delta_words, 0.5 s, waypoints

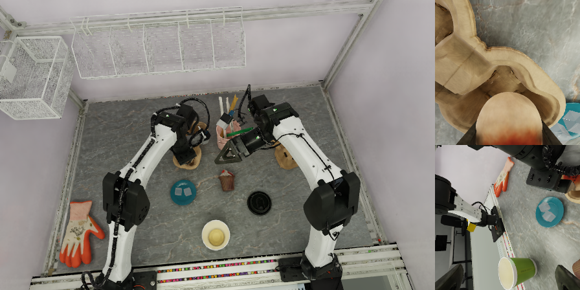R 3 663 275, -83 44 -33, 24 83 50, 90. L -141 821 348, 2 100 0, 53 -1 -85, 52. Camera 895, -2 90 43, 100 2 0

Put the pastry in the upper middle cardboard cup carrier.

R up 1 near 1 tipaway 0 open 1 L right 4 down 8 away 10 tipaway 3 tipright 3 close 1
